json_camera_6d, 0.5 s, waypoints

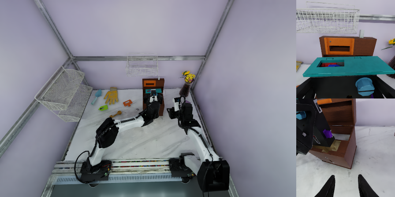R 170 81 827, -37 -28 88, 93 -13 35, 39. L 34 -30 831, -3 -76 65, 100 -4 0, 87. Camera 904, 0 -63 -78
{"right": {"position": [0.170, 0.081, 0.827], "rotation": [-0.012, -0.951, -0.310, 0.928, -0.127, 0.352], "gripper": 0.039}, "left": {"position": [0.034, -0.030, 0.831], "rotation": [-0.028, -0.651, -0.758, 0.999, -0.043, 0.000], "gripper": 0.087}}

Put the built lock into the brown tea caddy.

{"right": {"position": [0.170, 0.081, 0.827], "rotation": [-0.012, -0.950, -0.311, 0.928, -0.127, 0.351], "gripper": 0.040}, "left": {"position": [0.035, -0.030, 0.826], "rotation": [-0.037, -0.659, -0.752, 0.999, -0.039, -0.015], "gripper": 0.046}}
